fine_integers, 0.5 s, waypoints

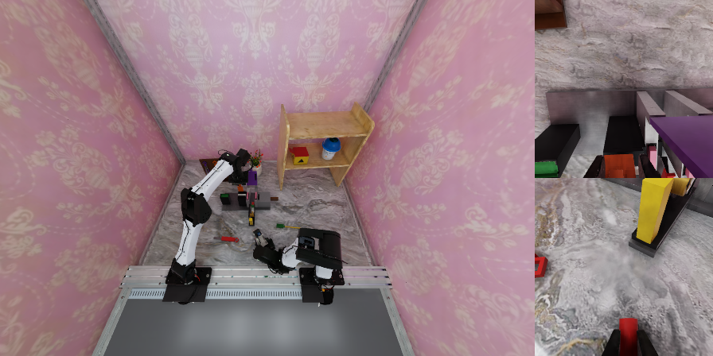R 163 -7 13, 67 46 -58, 56 -83 -1, 13. L 440 96 143, 20 -1 -98, 1 -100 2, 27. Camera -111 -54 898, 62 0 -79, 0 -100 0
16271,-650,1314,-24620,-7487,-12669,1328,44047,9556,14286,31106,253,3122,2730

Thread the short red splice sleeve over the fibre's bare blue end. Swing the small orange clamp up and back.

15706,-1476,4325,-24916,-7451,-12662,856,42984,9096,18664,30748,-641,5793,2762
